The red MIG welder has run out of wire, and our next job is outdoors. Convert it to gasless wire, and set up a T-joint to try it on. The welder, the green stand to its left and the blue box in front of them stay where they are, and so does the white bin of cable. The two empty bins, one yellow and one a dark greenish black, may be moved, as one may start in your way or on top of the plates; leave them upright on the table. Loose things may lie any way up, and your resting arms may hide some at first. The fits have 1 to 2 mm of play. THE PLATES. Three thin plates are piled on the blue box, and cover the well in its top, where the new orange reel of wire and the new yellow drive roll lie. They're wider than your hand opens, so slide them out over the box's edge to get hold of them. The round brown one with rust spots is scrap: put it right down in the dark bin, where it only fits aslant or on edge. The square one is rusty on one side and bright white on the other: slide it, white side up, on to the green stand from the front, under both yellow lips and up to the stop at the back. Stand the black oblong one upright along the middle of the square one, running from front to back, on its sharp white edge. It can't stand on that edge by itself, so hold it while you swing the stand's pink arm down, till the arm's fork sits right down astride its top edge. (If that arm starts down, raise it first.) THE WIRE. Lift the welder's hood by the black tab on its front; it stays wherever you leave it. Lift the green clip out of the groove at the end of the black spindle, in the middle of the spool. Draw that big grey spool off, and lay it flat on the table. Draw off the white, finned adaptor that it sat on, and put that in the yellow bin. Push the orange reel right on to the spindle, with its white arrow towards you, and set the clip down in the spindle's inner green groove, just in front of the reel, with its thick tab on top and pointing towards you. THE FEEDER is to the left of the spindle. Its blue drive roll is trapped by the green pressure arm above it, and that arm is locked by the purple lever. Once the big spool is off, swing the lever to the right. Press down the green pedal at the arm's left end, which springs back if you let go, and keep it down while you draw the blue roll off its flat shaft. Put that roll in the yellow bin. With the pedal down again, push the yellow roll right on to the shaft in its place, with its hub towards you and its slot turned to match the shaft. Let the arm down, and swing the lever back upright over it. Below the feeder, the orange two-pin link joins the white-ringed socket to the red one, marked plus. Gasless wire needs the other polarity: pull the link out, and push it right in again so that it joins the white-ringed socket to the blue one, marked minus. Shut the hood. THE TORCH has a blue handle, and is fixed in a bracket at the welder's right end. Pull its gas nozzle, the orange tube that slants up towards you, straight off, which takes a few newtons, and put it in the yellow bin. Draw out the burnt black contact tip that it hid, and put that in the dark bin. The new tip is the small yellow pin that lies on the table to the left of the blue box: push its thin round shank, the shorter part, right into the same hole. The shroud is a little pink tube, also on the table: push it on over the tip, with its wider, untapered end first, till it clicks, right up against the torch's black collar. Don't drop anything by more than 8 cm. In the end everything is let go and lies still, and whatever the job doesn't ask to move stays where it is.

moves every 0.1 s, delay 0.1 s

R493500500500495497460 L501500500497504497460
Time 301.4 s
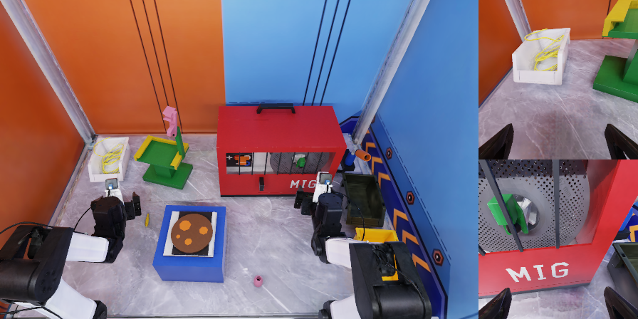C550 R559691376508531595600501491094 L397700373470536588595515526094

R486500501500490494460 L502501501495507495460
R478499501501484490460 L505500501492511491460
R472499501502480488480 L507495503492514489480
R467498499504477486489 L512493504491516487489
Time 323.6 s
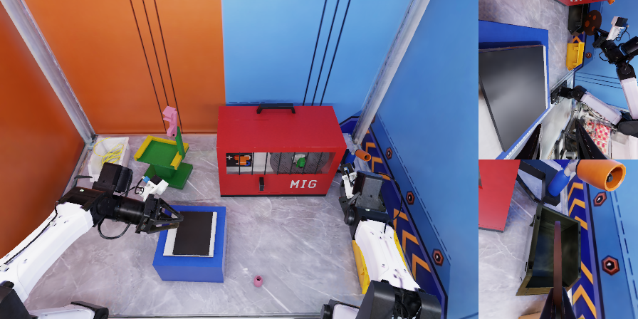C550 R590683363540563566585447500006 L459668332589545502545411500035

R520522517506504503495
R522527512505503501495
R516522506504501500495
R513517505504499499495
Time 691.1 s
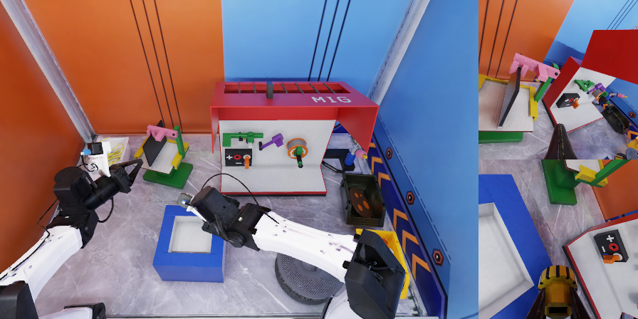C550 R479677349471568568541445573024 L428655373556509582574451455000

R506475531519520533490 L513500506500502499500
R508474531518520534490 L527499512499504499500
R505473525516516528490 L526498511499504499500
R506472523515514526490 L529494512500504498500
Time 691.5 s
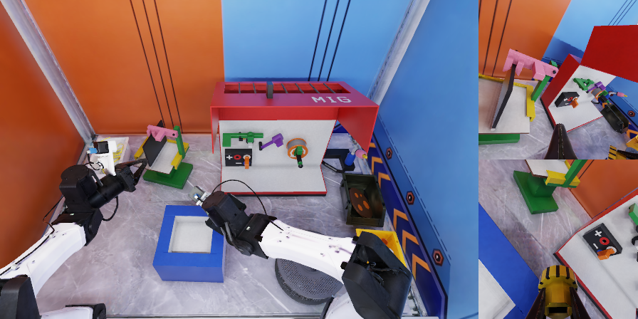C550 R482679356470553579563449558024 L433656375558510580573450454000

R507472521515514525490 L530493512500503498500
R510476521514514525490 L536494515500503497500
R513478522514514525490 L542496514500504497500
R513478522514514526490 L541496513500503497500
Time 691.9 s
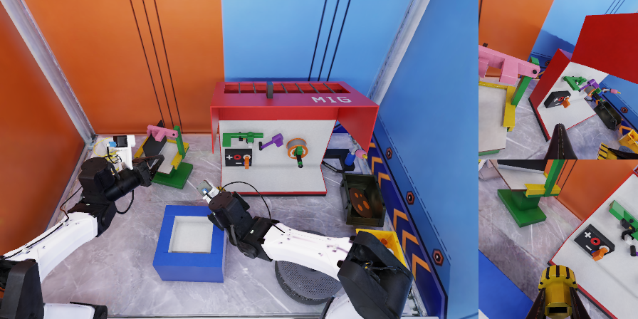C550 R484677360470543585575456549024 L444656378563511577569448450000

R513479521513514525490 L539495512500502497500
R514480521513514524490 L539494510500502497500
R515483521513514524490 L540495509500502497500
R517488520512513523490 L540496507500502497500
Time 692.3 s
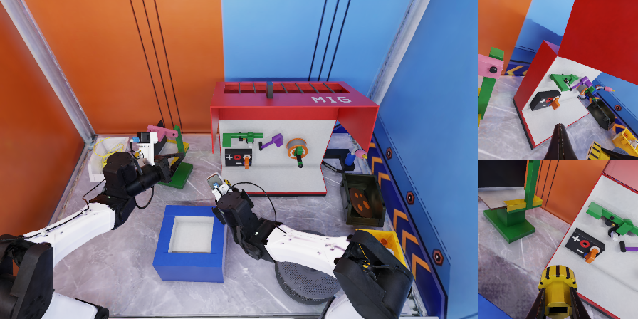C550 R487675364472534590585465540024 L456657381567512573566446448000

R519489520512513522490 L541498505500502497500
R520488520513513522490 L542498503500502496500
R520486520514513522490 L541498503500502496500
R522487520514513521490 L541498501500502496500
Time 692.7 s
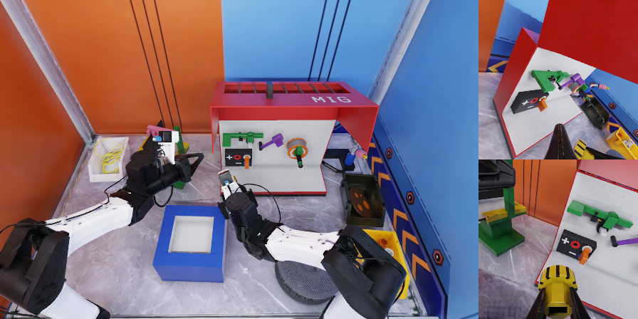C550 R492676370477525594592475529024 L472659382571512569563444445000

R524487520514513521490 L541498500500502496500
R523487518514513520490 L537497499500502497500
R528489522515514520490 L528497510500501497500
R532492526516515520490 L519497522
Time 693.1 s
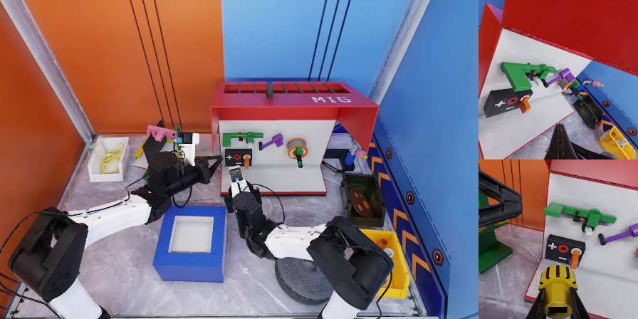C550 R497677376484516597597484519024 L486660381575512566559443443000

R533493531515514518490 L507496533
R529491531514512516490 L498497533
R518484523513508514490 L493497526
R508476522513505513490 L492498519
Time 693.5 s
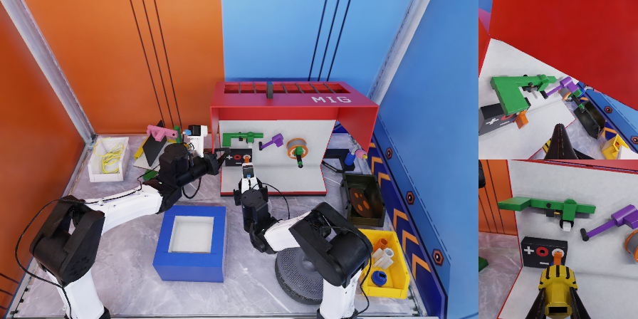C550 R505683385495511599599490506024 L489660390574510567559443444000

R503473520513503512490 L497501511
R502477520511502511490 L499503508498503500500
R503483517509502509490 L498505508498503500500
R502486512508501508490 L498504506498502500500
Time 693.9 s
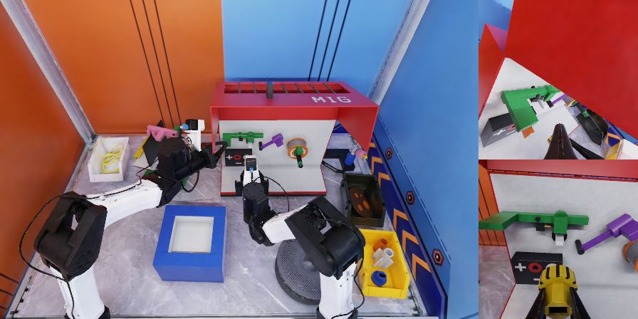C550 R507680391497506600600495503024 L487658394573509567559443443000

R501486510507501507490 L499504504
R502487510507501507490 L500503501
R502487511507501507490 L500502501
R503490511506501506490 L500503501
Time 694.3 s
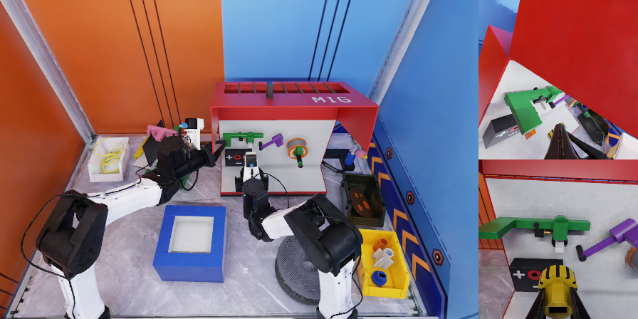C550 R506679393497505600600496503024 L487659395573509567559443443000

R502491511506501506490 L500503501
R502491508506501506490 L500503501
R502491505506502506490 L499503501
R502491503505502506490
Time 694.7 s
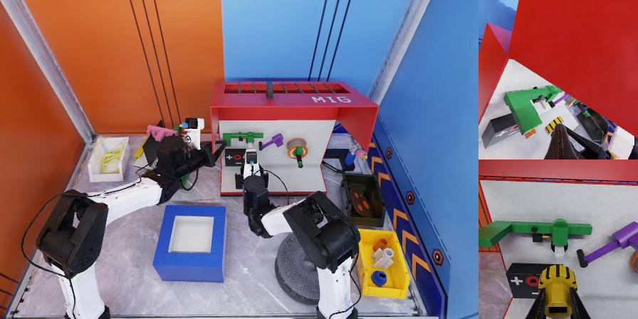C550 R506679396497504600600496503024 L487659396574510566559442443000

R503491503505502506490
R503491502505502506490
R503491502506502506490
R503491502506501505490
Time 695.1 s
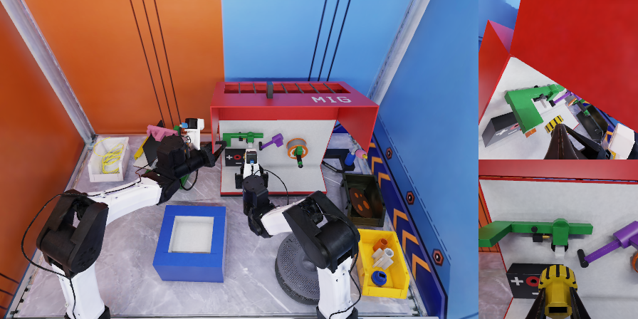C550 R506679397497504600600497503024 L487660396574510566558442443000

R502490502505501505490
R502488501505501504490
R501489500504501503490
R501492500503500502490
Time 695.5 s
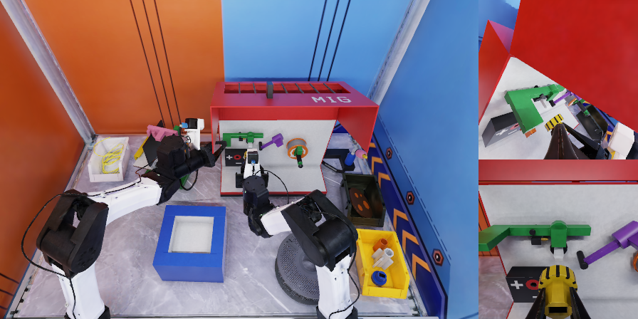C550 R506678397497501600600500503024 L487660396574510566558442443000

R501496499
hold
hold
hold
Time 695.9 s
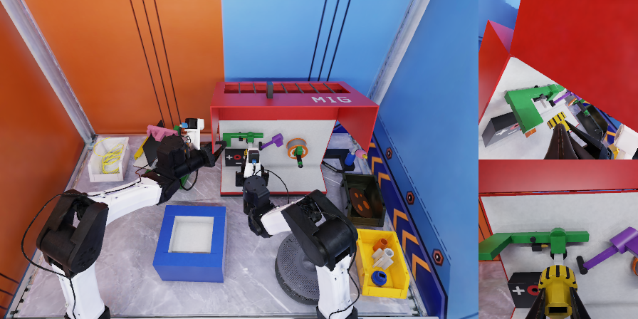C550 R506676397497499600600502503024 L487660396574510566558442443000

hold
R500501502 L500500506
R501501504500501498490 L500500512
R500501507 L499501516
R500501509 L499503517
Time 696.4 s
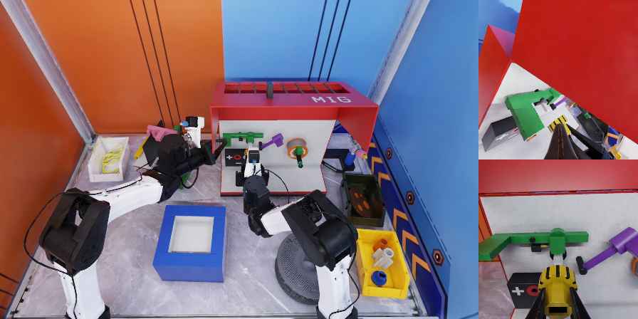C550 R507676397497499600600502503024 L487659397574510566558442443000

R500504509500501497490 L499505513
R500507509499500496490 L500506511
R499508509499500495490 L501510505
R498506509499500496490 L501512502
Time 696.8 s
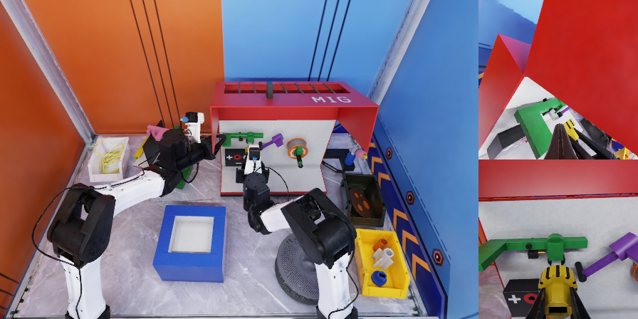C550 R507675400499497600600502501024 L486660403574510567559442444000

R497504507499500496490 L501513499
R497505504499499497490 L501513498
R498506502499499497490 L501513498
R498508502498499497490 L500515497
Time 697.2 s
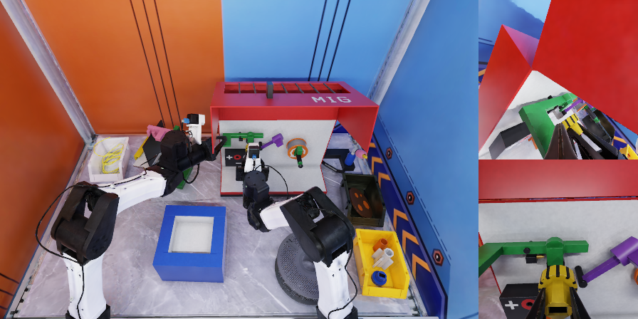C550 R507675401500496600600502500024 L486662404574511567559441444000

R498507502498500497490 L501517496
R498508502498499497490 L502518495
R498507501498499497490 L503519494
R498505501 L503522494
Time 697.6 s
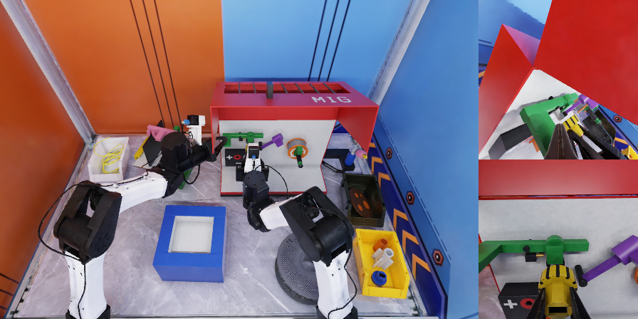C550 R507675402500497600600500500024 L487663404574508567558442443000

R498502501 L503525494498502501500
R499502500 L503527494497502502500
R499502500 L503527494496502502500
L502527493495502503500
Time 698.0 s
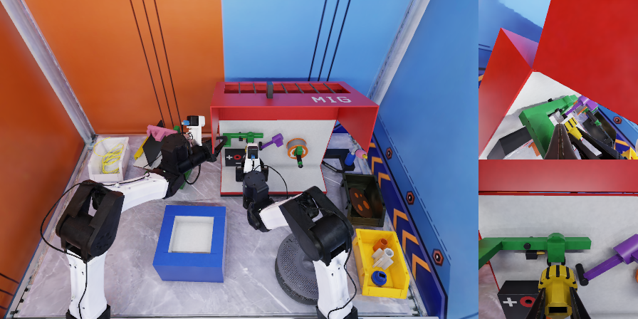C550 R507676402499497600600499501024 L487663405574505567557443441000

L502527492494502503500
L502527492494502503500
L502527492494502503500
L503524493494502503500
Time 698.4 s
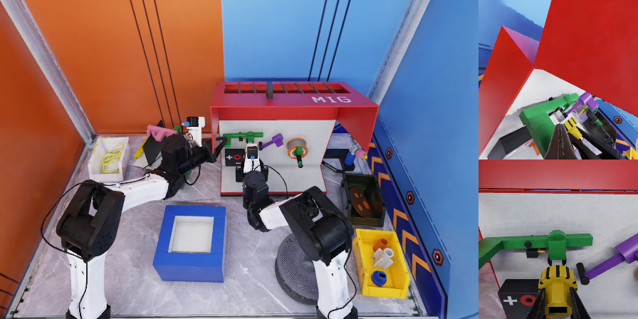C550 R507676402499498600600498501024 L487664405574505567557443441000

L503517495496501502500
L502511497497501502500
L502508498
L501506499
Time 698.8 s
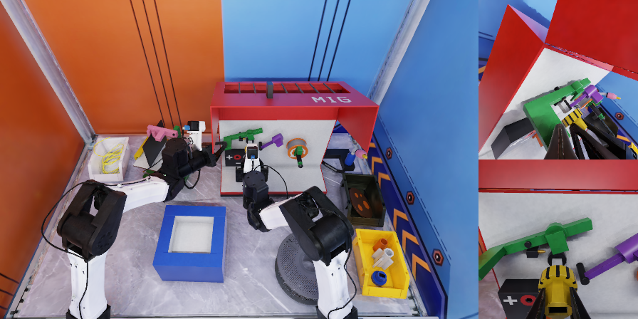C550 R507676402499498600600498501024 L486668404574508566558442443000

L501505499
L501505499
L501504499
L501503500
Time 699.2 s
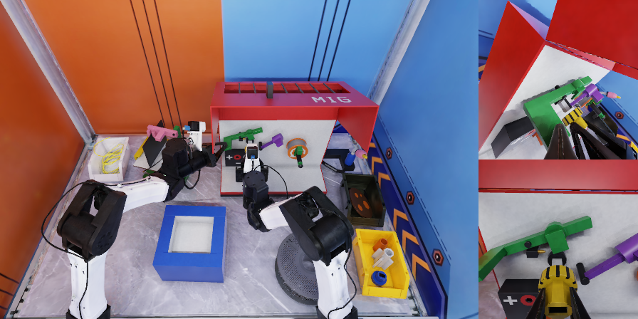C550 R507676402499498600600498501024 L487669403574509566558442443000

L501503500
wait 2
R500500502
R500500504
R500500503
R500500503
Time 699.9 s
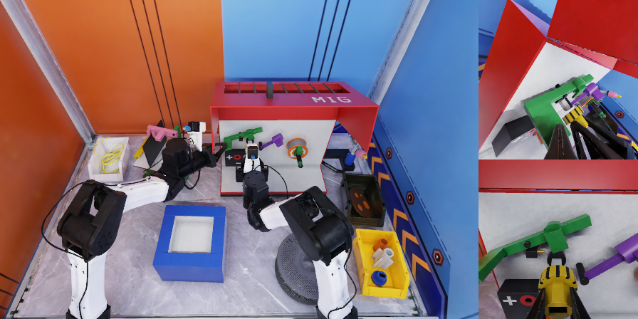C550 R507676402499498600600498501024 L487669403575510566558442443000

R499500502
R498500502
R498500502
R498500502
hold
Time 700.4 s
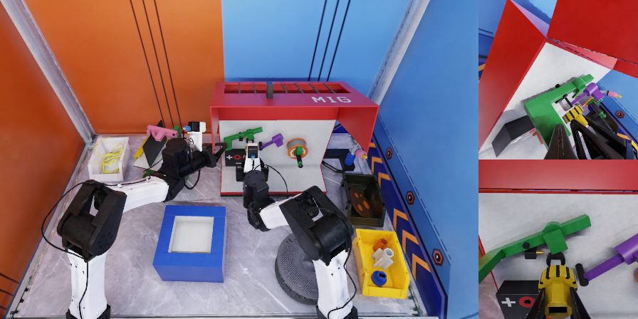C550 R507676402499498600600499501024 L487669403575510566558442443000

hold
R500500502
R500500504
R500500503
R500500502
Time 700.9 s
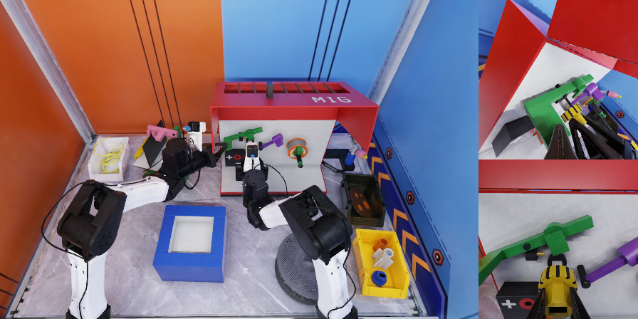C550 R507676403499498600600499501024 L487669403574510566558442443000

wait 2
R500500502
R500500504
R500500503
hold
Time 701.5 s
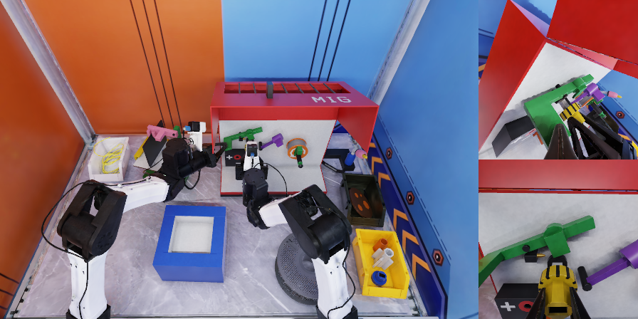C550 R507676404499498600600498501024 L487669403574510566558442443000

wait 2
R501500502
R501500505
R501499504
R501500503
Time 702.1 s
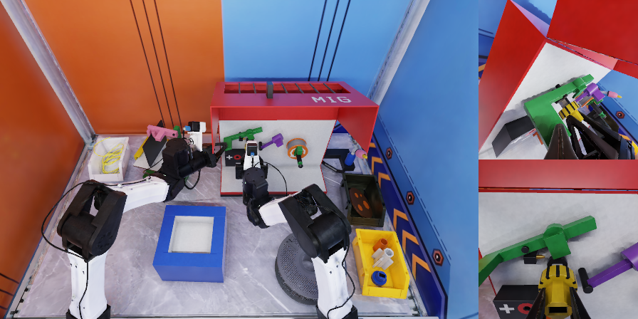C550 R507676405498498600600498501024 L487669403574510566558442443000

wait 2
R501500503
R501500506
R501500508
R501500508
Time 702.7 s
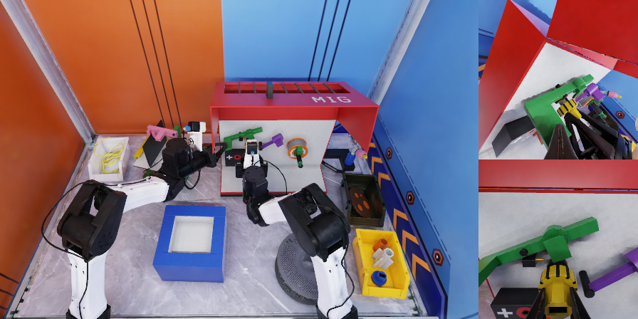C550 R507676407498498600600498502024 L487669403574510566558442443000

R501500508
R501500508
R501500509
R501500508
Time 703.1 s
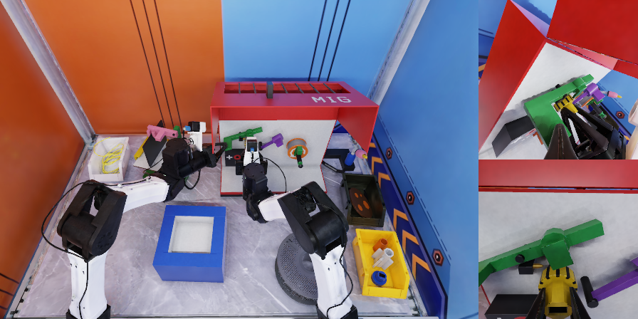C550 R506676409498498600600498502024 L487669403574510566558442443000

R501500506
R501500503
R501500503
R500500503
R501500503
R501500503
R501500503
R501500503
R501500503
R501500503
R501500503
R501500503
R501500503
R501500503501501500514
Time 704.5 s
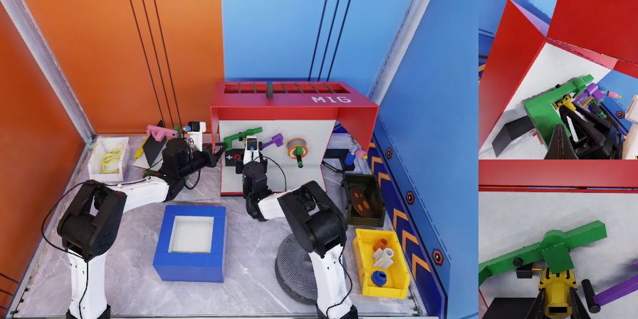C550 R506676410498498600600498502024 L487669403574510566558442443000

R501500503500501500514
R501500503500501500510
hold
hold
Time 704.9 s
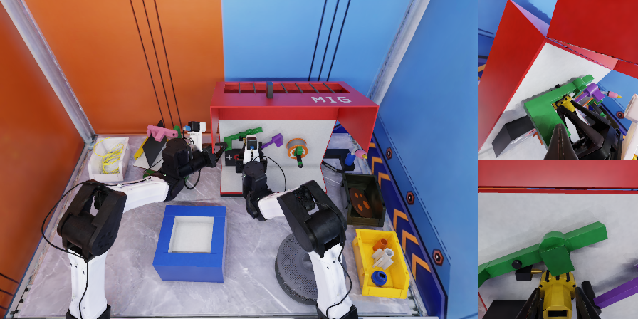C550 R506676411499498600600499501036 L487669403574510566558442443000

hold
R499501489 L498494500
R498501478 L497488501
R499502466 L498482497
R501500457 L499477492
R506487461503500508500 L499477480
R514475469506501515500 L499476469
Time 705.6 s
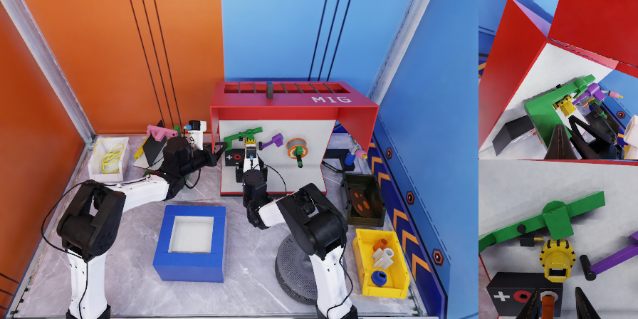C550 R506682404498503600600496502036 L487669404574512566560441445000

R522473480507502522500 L501476457503501498500
R525477487506503526500 L503475450504502497500
R520483491504502521500 L498468468507499495500
R517486491503501519500 L493447474513496492500
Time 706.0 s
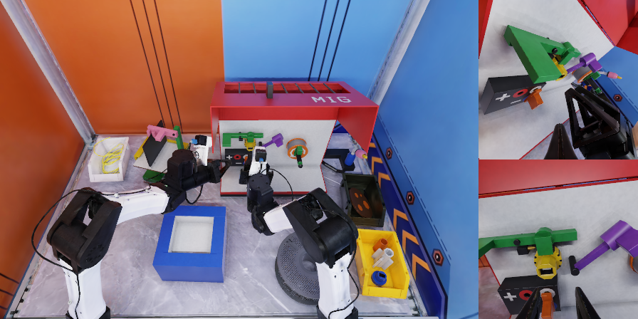C550 R511677400500499600599512500036 L491679389576525560561439449000

R514487489503500518500 L493432475517495490500
R511489489503500514500 L491431482517495489500
R511489490503500515500 L495431478518496488500
R512488490503499517500 L479432487519492491500
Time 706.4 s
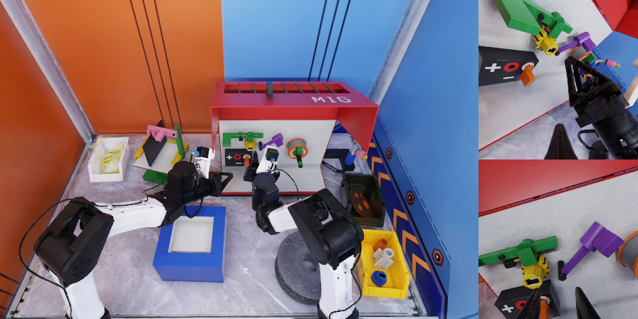C550 R515676400503498600596526498036 L492679379575527560562440449000

R515487489503499520500 L461433489519489495500
R513487489503499516500 L465429498520490493500
R507489489503499511500 L475432504519493492500
R504492489502498509500 L474441507518492493500
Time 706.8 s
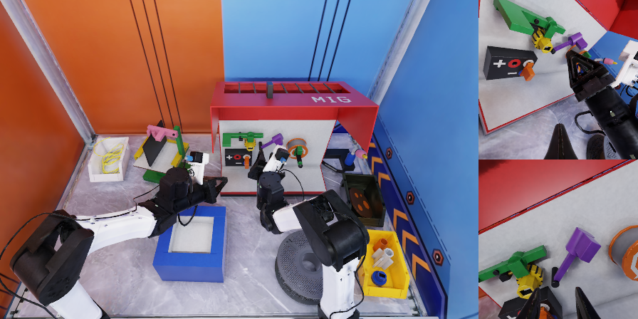C550 R520674400504497600591540497036 L488674372573527563565444449000

R507493489502498512500 L461448507517491497500
R512491489503498515500 L448444506518489500500
R511490489503499513500 L455439508519490497500
R511489489503499514500 L455438508519490498500
